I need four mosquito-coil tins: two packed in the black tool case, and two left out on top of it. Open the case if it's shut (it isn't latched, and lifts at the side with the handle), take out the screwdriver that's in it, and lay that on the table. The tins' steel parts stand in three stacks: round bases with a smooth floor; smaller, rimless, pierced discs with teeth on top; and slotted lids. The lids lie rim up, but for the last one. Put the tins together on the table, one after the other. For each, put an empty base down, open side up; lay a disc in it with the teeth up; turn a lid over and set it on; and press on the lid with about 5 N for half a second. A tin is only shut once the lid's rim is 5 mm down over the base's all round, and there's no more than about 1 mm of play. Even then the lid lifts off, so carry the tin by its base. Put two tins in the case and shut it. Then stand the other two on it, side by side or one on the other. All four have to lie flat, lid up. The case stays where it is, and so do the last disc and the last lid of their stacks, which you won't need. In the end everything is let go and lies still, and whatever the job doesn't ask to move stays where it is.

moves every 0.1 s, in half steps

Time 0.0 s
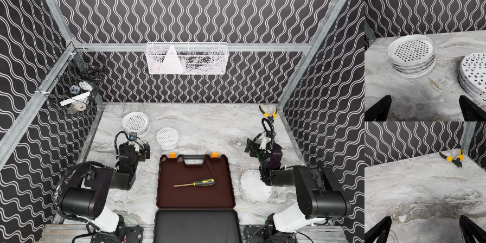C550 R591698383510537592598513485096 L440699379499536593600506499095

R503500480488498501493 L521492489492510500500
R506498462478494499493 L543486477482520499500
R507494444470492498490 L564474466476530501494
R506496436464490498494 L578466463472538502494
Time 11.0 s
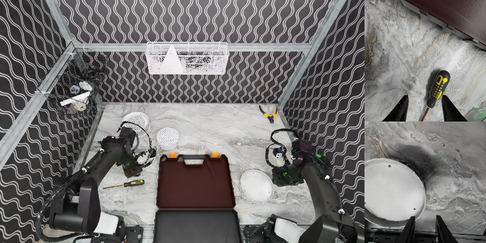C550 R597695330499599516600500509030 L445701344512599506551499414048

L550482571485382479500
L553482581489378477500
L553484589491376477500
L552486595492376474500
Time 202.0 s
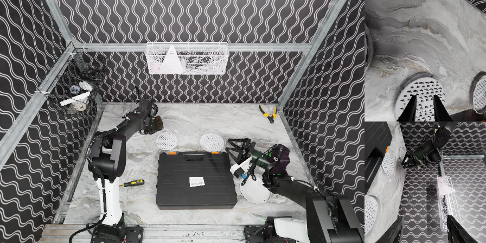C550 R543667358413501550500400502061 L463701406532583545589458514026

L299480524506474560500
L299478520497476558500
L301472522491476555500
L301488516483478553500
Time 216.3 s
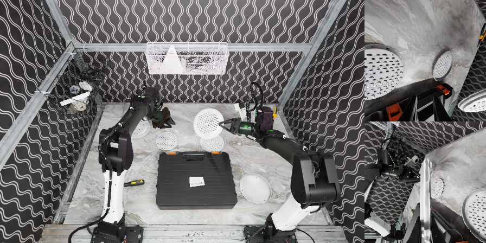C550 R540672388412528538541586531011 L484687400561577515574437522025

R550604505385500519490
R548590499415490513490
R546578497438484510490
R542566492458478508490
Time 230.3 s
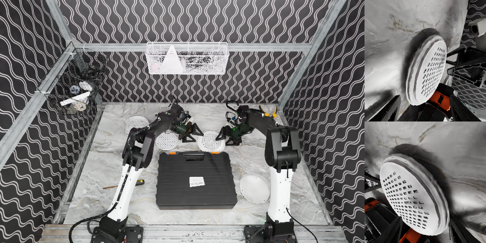C550 R548714391442581501581558491065 L518709395584554491554416498070

R504508504504504496500 L500522500
R506508500504502494500 L500520498
R508508498504502494500 L498522496
R508508496502502494500 L498520496
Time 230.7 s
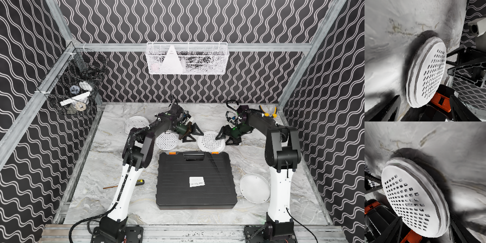C550 R547714392441581502581559491065 L519709395584553492553415496070

R508508496502502494500 L498518496
R508508496502500494500 L498520494
R508508496504500494500 L498518494
R508508496502500494500 L498514496
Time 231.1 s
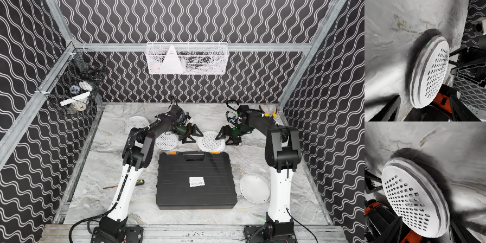C550 R547714392441581502580559491065 L518710395584554491554416497070

R508508496502500494500 L500506500
R508508496502500494500 L500504500
R508508496502500494500 L500506500
R508508496502500494500 L500506500
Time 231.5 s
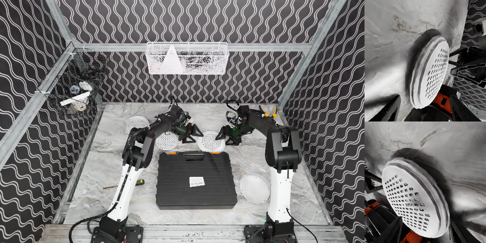C550 R547714392441581503580559491065 L518710395584553492553415497070

R506508496500500494500 L500506500
R508508496500500494500 L500506500
R506508496 L500504500
R506508496 L500504500
R506506496
R506506496
R506506496
R506506496
R506506496
R506508496
R506506496
R506506496
R506506496
R506506496 L510504499
R506506496 L520502497500500498500
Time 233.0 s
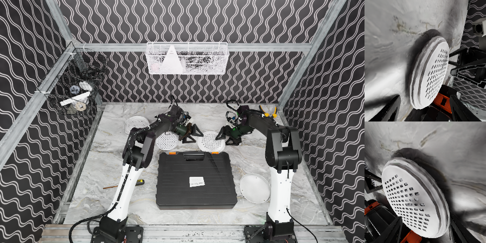C550 R547714392441581503581559492065 L519710395584553492553415497070

R506506496 L526502496
R506506496 L530502498
R506506496 L538502496500498498500
R506506496 L540502494
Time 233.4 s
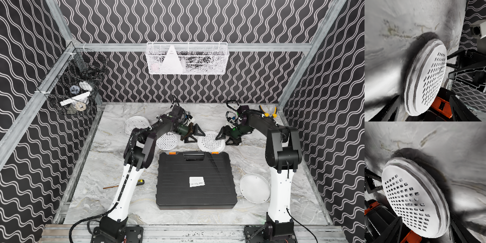C550 R547714392441581503581559492065 L522710395585552492552415496070

R506506496 L542502494498500498500
R506506496 L540502494
R506506496 L532502494
R504506496 L529502488
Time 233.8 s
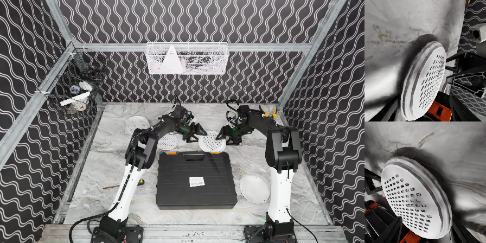C550 R548714392443582504581557492065 L524710397585552493552414498070

R502506494 L527504486
R502506496 L527504484
R502506494 L527504484
R502506494 L527504484
R502506494 L527504484
R502506496 L527502484
R504504494498500506500 L529504484
R506502494499500512500 L531502484
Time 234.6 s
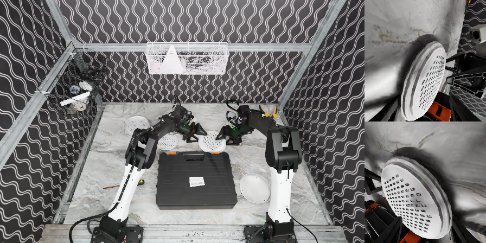C550 R548714392442582504581558492065 L524710397585552494552414499070

R508502494499500520500 L533502484
R508500494499500524500 L537504484
R506498494500498528500 L539502484
R506498494500498528500 L539502484
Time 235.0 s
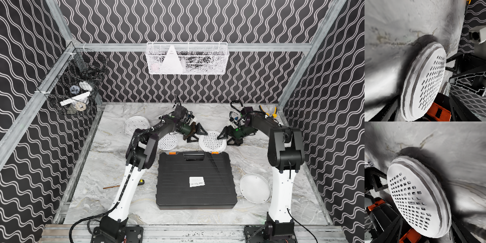C550 R549713392435576505576565492065 L524710397585552494552415499070

R506498494500498528500 L539502482
R502498494500498530500 L537502480
R500498494500496532500 L535502480
R498496494500496534500 L535502480
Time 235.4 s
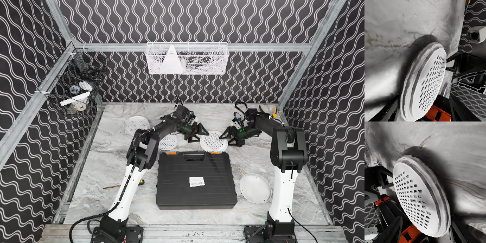C550 R551713392428569507568573492065 L526710397585552494552415498070

R496496494500496536500 L535502480
R494496494500496536500 L537502480
R494496494500496528500 L531502480
R492498494499496522500 L525504482
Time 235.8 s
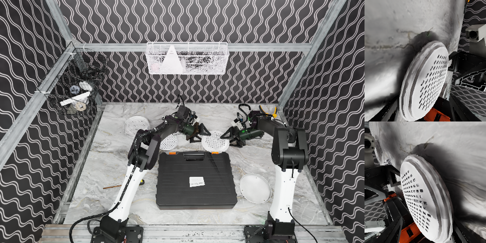C550 R552712392421561507560579493065 L528710397585552494552414497070

R492498494499498516500 L521504483
R490500495499498514500 L521502483
R492500494499498514500 L521504483
R492500494497498512500 L517504485
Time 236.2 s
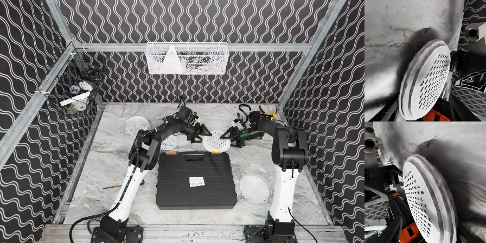C550 R551712392419558507558582494065 L530710395585551493551414497070

R494500496496498508500 L509504489
R498500498496498506500 L502504496
L500504496
L500504496
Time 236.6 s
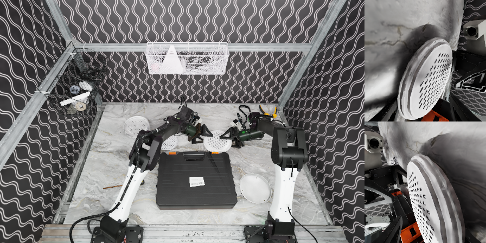C550 R550712391416554506554584494065 L531710395586551493551414496070

L500504496
R504502500 L500504496
R504502502 L498504496
R504502502 L500504496
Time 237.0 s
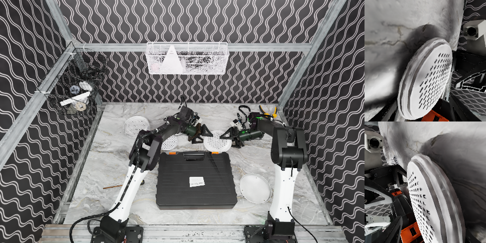C550 R550712391416554505554584494065 L531710395586551493551414497070

L500504496
L500504496
L498504498
L498502498
L498504498
L500502498
L500502498
L498502498
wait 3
R506488500503502514486 L480494499
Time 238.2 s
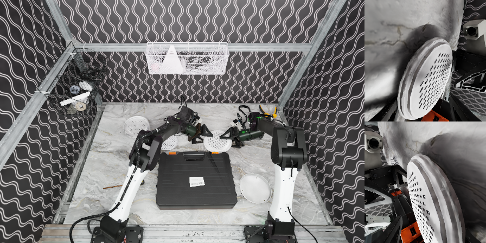C550 R550712391416554505554584493065 L531710395586551492551414497070

R512478499504502530486 L462486500
R512466495505500548474 L434464504
R512452495506500562482 L410442505
R500450496507498552490 L382420507501484514500
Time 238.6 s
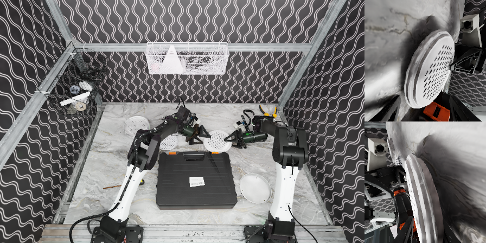C550 R554713391411544506544590491035 L526710392585551488551414499070

R490446501508498540500 L364400510505472522500
R486444505512498529500 L346390509510450537493
R486448507511498523500 L338380512517432549493
R488454507509500521475 L328392512513418557489
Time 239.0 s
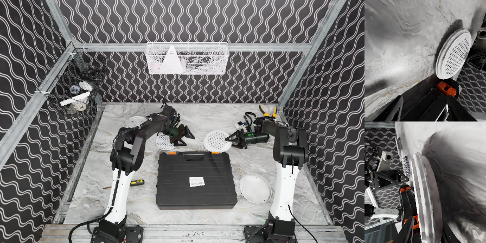C550 R555712390408538506538592493035 L506707388575566497565426516063

R488458507507500520475 L321410521510410562493
R490462505505500518487 L317460525500406562491
R494480502504500508489 L313508517490404561494
R498458502502500504489 L340534511487418549494
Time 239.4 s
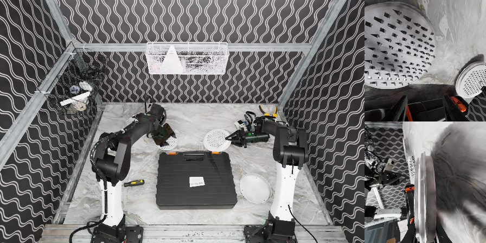C550 R554708391406533507532595494021 L479706386543589518573454551051

R500434502502500500490 L368536512492432539500
R498406506 L415498523505456524500
R495386510506500498490 L448476531513472513500
R477362519506500498490 L470460536518482505500
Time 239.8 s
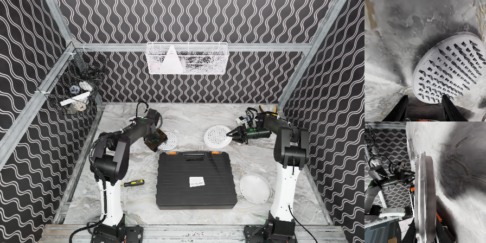C550 R554699393406532507532595494021 L469713384527595517567469568049

R461350526 L476458533518488503500
R435354512 L480458533518490501500
R420362495 L480458533518492501500
R416398463494502502490 L484458529518494499500
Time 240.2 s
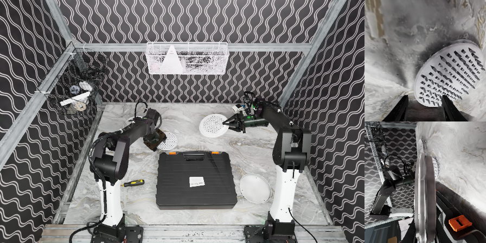C550 R544680395406532505532595496021 L467713385525595519565468569049

R419428449 L489460525516496499500
R426462436498506502490 L497464516512498499500
R430476442504506502490 L502480508506500500500
R429480444510508501490 L502496502
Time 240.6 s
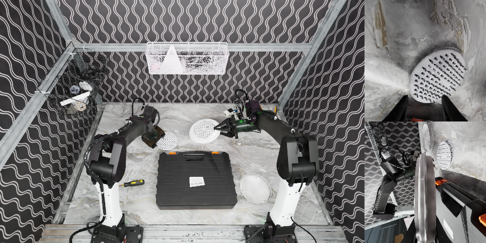C550 R532676381405531502531594489021 L466708388525593526564464568049

R427478444514508503490
R420472441516508505490
R414466439518508505490
R410464435520510507490
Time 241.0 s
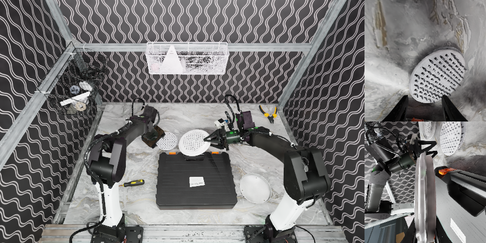C550 R521677367405531501531594488021 L466708388525593526563464568049

R408464431518512507490
R408464431519514509490
R408462435519516511490
R434474428519518513490 L502504498
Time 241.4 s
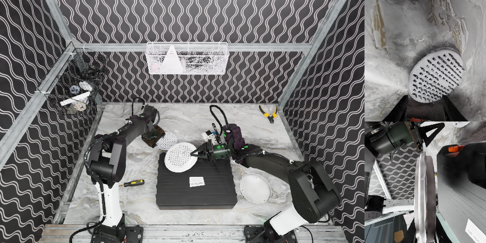C550 R504678347405532498532594490021 L466707388525593527563463568049

R459486420519518513490 L502506498
R492492432519520513490 L502506498
R507488449519518515490 L500506498
R507474488521518517490 L500506498
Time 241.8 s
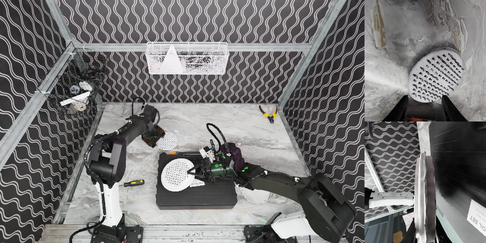C550 R503684331405533499532594489021 L466707388525593526563463568049

R501464510519516515490 L500506498
R493458522519514515490 L500506498
R493458520519512513490 L500506498
R495460518519510513490 L500504498
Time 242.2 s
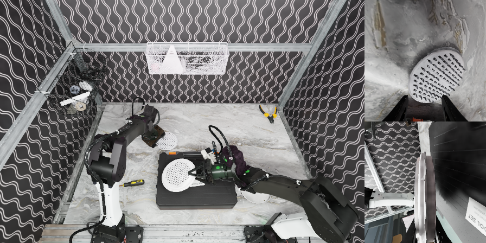C550 R503684331405532503531594490021 L466707388525593526564464568049

R495462516517508513490
R495466514515508511490
R495476510513504509490
R496484506508504508490
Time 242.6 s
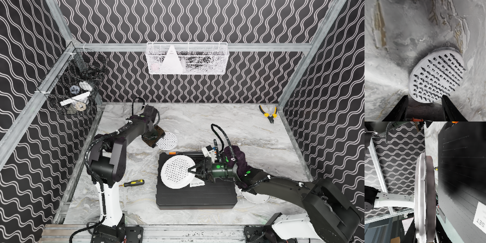C550 R503680333404528507528596493021 L466707388525593526564464568049

R498490504506502504490
R500494502
R500496500
hold
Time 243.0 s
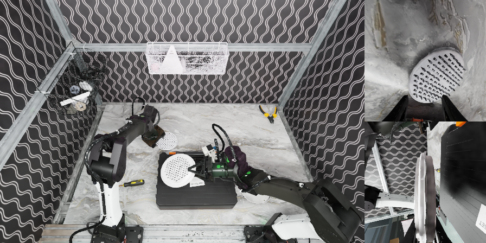C550 R503679333404526509526596495021 L466707388525593526564464568049

hold
hold
R500522496
R499546490
R497558488
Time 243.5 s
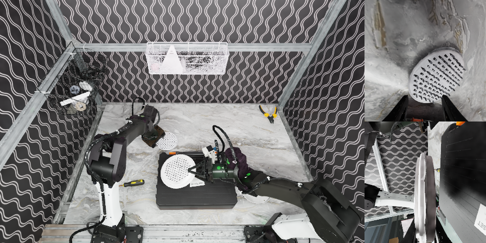C550 R503682332404526509525597496021 L466707388525593526564464568049

R494564492
R490546501
R486530505
R488524505502500500507
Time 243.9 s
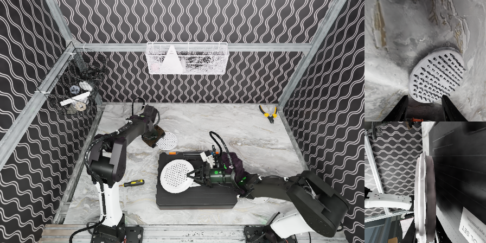C550 R501689331404527508526596496021 L466707388525593526564464568049

R490524505500500494500
R494522502497502484515
R496518502496502474514
R500516504494502466522
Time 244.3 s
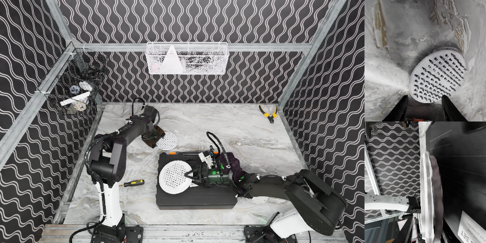C550 R500689331405531508531595497037 L466708388525593525564464568049

R504516504494502460513
R510532499491502454512
R514548493489500449505
R519556491487500445507
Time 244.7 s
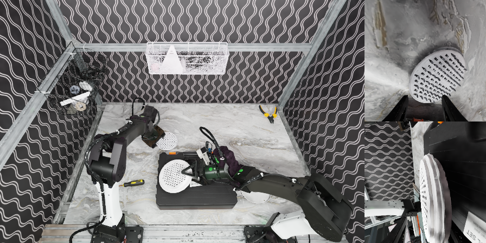C550 R499688333410542509542591498052 L466708388525593525564464568049

R523552491487502445500
R535546490487502457500
R547546487488502467500
R557544487489500477500
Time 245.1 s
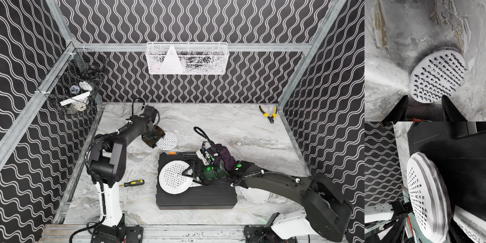C550 R501691332419558507558581496056 L466708388525593525564464568049

R557530489493500484500
R560512490493500488500
R559496484491498488500
R557476483489498491500
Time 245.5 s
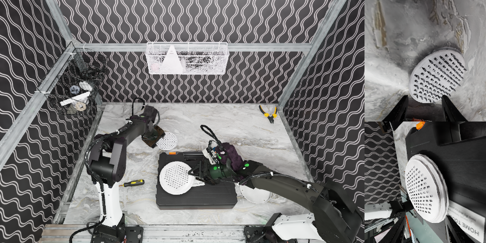C550 R508688332420559510559580497056 L466708388525593526564464568049

R559466480487498491500
R543476481487496491500
R527494482487496491500
R517516481485496489500
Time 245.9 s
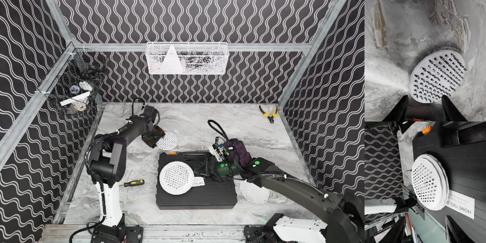C550 R512682332420559511559581498056 L466708388525593526564464568049

R515524483483496489500
R511520487485498491500
R509516489488498493500
R508514494490498495500
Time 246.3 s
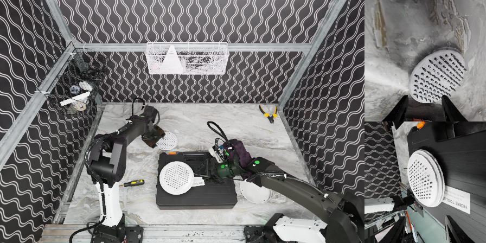C550 R513683330422562507561579495056 L466708388525593526564464568049

R508512496492500496500
R504508498
hold
hold
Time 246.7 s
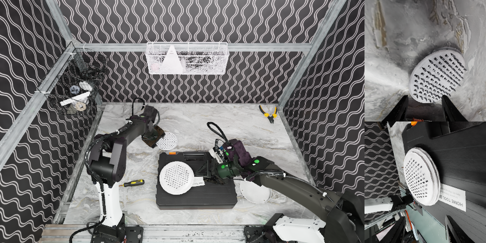C550 R514684330422563506563578493056 L466708388525593526564464568049

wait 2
R524502505519506483500
R549502507536512466500
R601512510551516445491
R641520510556516429491
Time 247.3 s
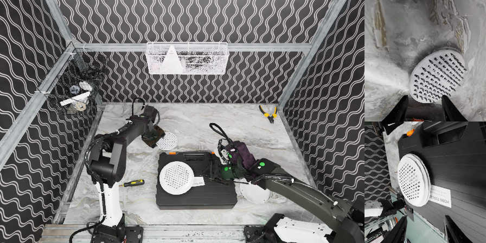C550 R519684330429569515570571499052 L466708388525593526564464568049

R679540511543514417490
R703564508529512410495
R717580503511506409493
R718580491497500412495
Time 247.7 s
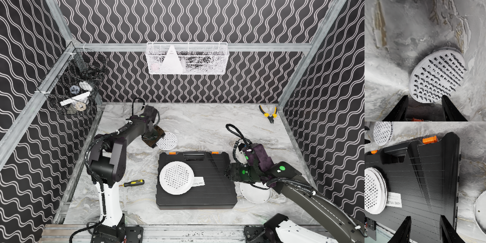C550 R549688335463585536592539503040 L466708388525593526564464568049

R707578482485492423493
R695576474476484433500
R681578471471478448495
R669580470467474458500
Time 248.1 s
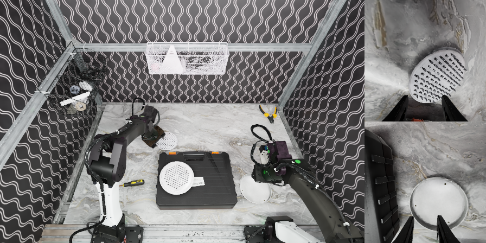C550 R577695336488594531599514497033 L466708388525593526564464568049

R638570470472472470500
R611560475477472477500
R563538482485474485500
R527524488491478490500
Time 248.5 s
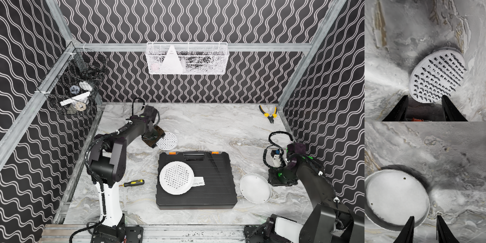C550 R597704333497598517600503502032 L466708388525593526564464568049

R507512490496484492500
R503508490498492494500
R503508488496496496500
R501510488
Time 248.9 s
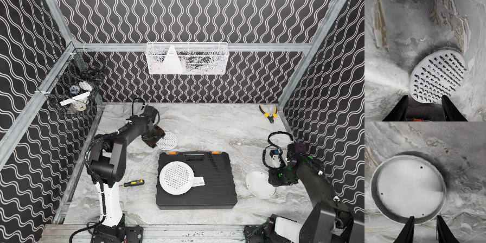C550 R598704333497598517600501509032 L466708388525593526564464568049

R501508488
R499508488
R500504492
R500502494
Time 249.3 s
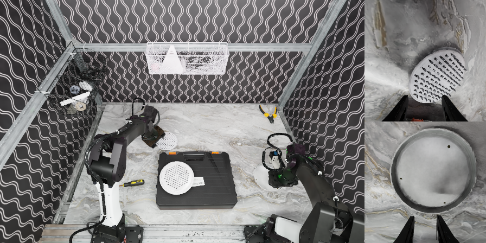C550 R598706332498599515600500509032 L466708388525593526564464568049

hold
hold
R521498511500506500500
R545498521500512500500
R579498541500520500500
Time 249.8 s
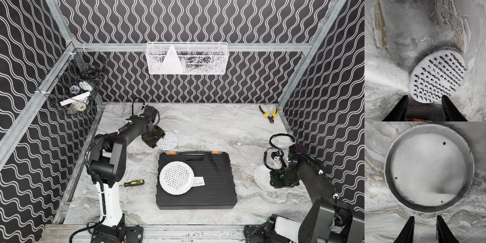C550 R601706332499599513600501505032 L466708388525593526564464568049

R602494562504524500500
R598490566508520498500
R582490559508516498500
R549490541506508500500
